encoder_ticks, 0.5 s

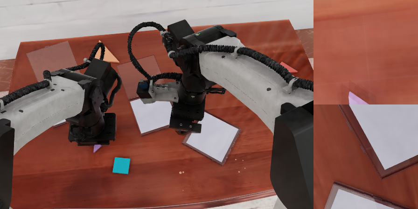R joints 26 107 81 -64 -5 -55, 305 -68 85, -2 8 -100, 99 -15 -3, 93. L joints -19 99 56 -50 0 -21, 258 141 24, -3 1 -100, 4 -100 -1, 25. Camera 4 -2 705, 46 0 -89, 0 -100 0
2342,3261,2969,1324,1995,1420,93,1831,3169,2689,1482,2048,1807,25

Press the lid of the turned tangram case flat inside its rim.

2348,3268,2986,1333,2029,1421,94,1829,3187,2692,1519,2050,1791,0
